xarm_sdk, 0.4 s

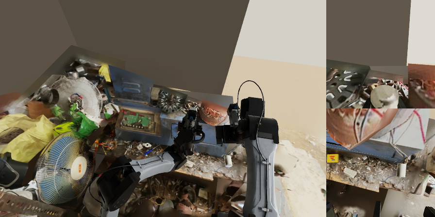R 275 -278 320, 48 0 -88, -3 -100 -2, 92. L 410 -146 319, 96 -23 14, -23 -97 -1, 24. Camera -102 -25 902, 68 1 -73, -2 -100 -3
right.set_servo_cartesian([275.1, -278.3, 320.5, -178.9, -28.4, -2.0])
right.set_gripper_position(850)
left.set_servo_cartesian([409.8, -146.3, 318.6, -4.1, -82.1, 170.7])
left.set_gripper_position(225)

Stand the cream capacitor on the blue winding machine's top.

right.set_servo_cartesian([275.1, -278.3, 320.6, -178.9, -28.5, -2.0])
left.set_servo_cartesian([416.2, -146.9, 308.7, -2.5, -82.0, 169.0])
left.set_gripper_position(0)
